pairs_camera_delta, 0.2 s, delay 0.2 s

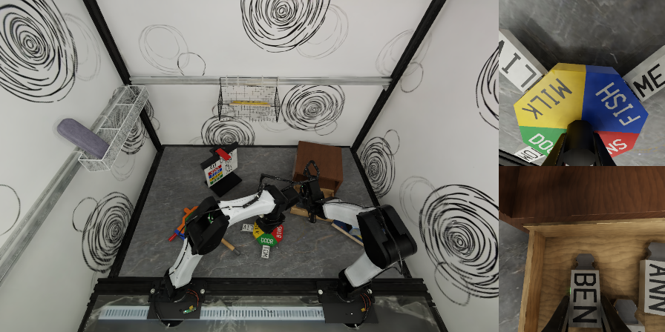R 260 159 983, 3 4 100, 97 24 -4, 27. L 81 258 868, -1 64 77, 77 -49 41, 27. Camera 894, 1 -64 -77

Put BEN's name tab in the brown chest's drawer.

R: position x=+6 y=-10 z=+0 rotation rx=+2.5 ry=+1.9 rz=+0.8 grip=+13 | L: position x=+2 y=+2 z=-1 rotation rx=-0.4 ry=+0.0 rz=+0.0 grip=+40
